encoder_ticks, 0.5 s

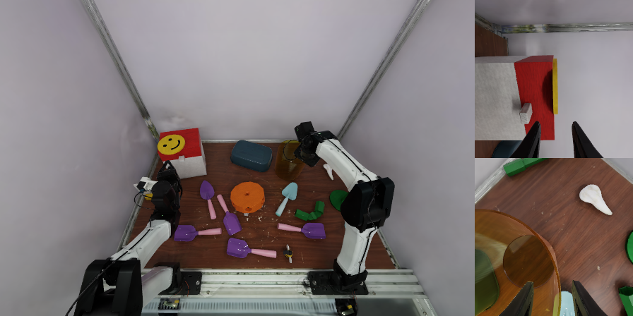R joints 13 116 109 -62 23 54, 472 -267 166, 38 -32 -87, -71 -70 -6, 37. L joints 0 69 25 44 -17 -89, 381 352 236, 96 29 0, 0 -1 100, 36. Camera -49 63 800, 64 1 -77, 0 -100 -1
2191,3369,3290,1343,2315,2663,37,2046,2834,2336,2553,1851,1038,36

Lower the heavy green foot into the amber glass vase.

2191,3286,3322,1263,2392,2662,38,2046,2834,2336,2553,1851,1038,36
